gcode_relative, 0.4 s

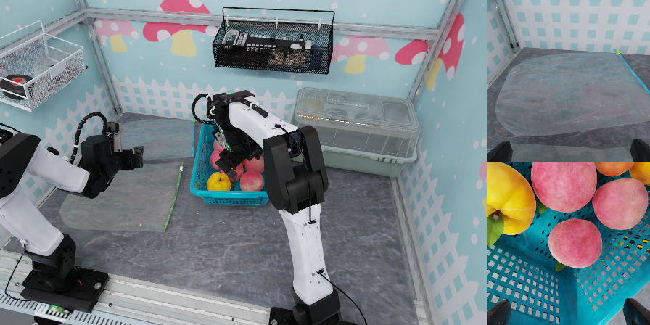R 365 -80 143, 24 -12 -96, 76 -59 27, 92. L 396 317 119, 94 15 -31, 15 -99 -1, 94. Camera -242 -194 744, 71 14 -69, 19 -98 0

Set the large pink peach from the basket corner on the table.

T1 G91 G1 X13.2 Y-4.6 Z-49.6 A0.6 B0.0 C-0.9 S93.8
